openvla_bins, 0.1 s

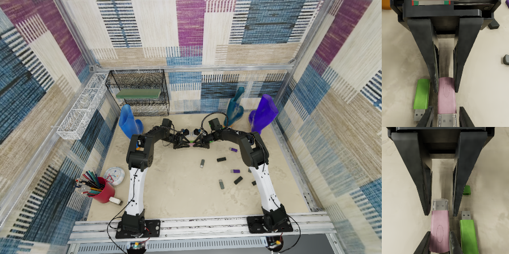R 25 111 1036, -84 37 38, -3 -75 66, 19. L -18 108 1032, 84 33 43, 3 77 -64, 27. Camera 896, -1 -64 -77

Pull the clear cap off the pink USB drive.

128 127 128 128 128 128 22 129 128 128 129 127 128 65
